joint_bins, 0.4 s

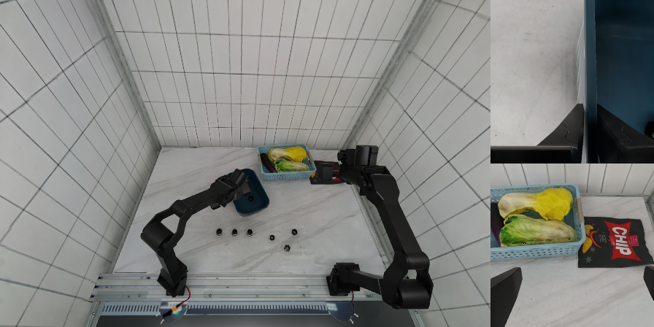R joints 0 69 75 -45 0 -1, 350 -304 292, 77 0 -64, 1 -100 1, 86. L joints -35 97 65 -31 -17 -56, 351 114 84, 51 -2 -86, 35 -91 23, 4. Camera -143 68 880, 66 -2 -75, 0 -100 2

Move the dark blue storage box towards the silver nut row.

128 128 128 128 128 128 255 129 132 122 138 130 129 0
